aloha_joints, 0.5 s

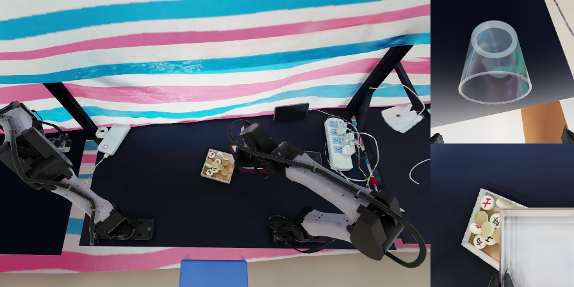R joints 43 71 50 -36 -3 41, 227 -86 130, 37 42 -83, 13 -91 -40, 3. L joints 45 115 94 -81 -28 73, 180 608 105, -46 22 -86, -50 -87 5, 91. Camera -119 -19 898, 46 1 -89, 1 -100 -1
[0.790, 2.009, 1.643, -1.407, -0.488, 1.280, 0.99, 0.742, 1.242, 0.876, -0.626, -0.053, 0.719, 0.04]

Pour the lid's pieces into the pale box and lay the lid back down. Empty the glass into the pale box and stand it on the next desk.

[0.790, 1.982, 1.652, -1.407, -0.488, 1.280, 1.00, 0.461, 1.013, 0.247, 0.022, 0.077, 0.075, 0.01]
